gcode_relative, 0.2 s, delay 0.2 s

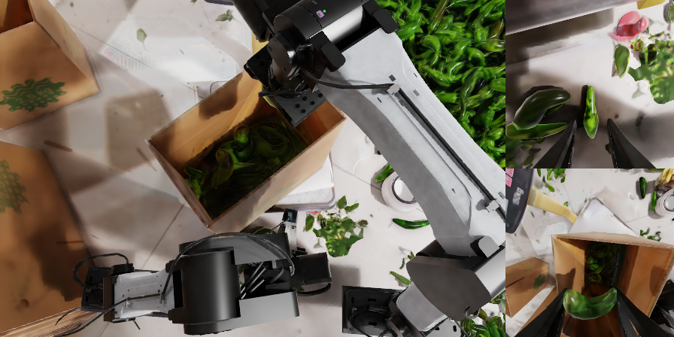R 325 -4 413, 28 11 -95, -67 -68 -28, 64. L 105 -40 30, 30 -11 -95, -15 -99 7, 44. Camera 52 -1 905, 28 6 -96, 7 -100 -4

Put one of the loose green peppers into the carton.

T1 G91 G1 X-8.2 Y12.6 Z-23.1 A-0.4 B0.0 C0.2 S60.7
T2 G91 G1 X0.5 Y-0.4 Z-4.0 A0.0 B0.0 C0.0 S38.6
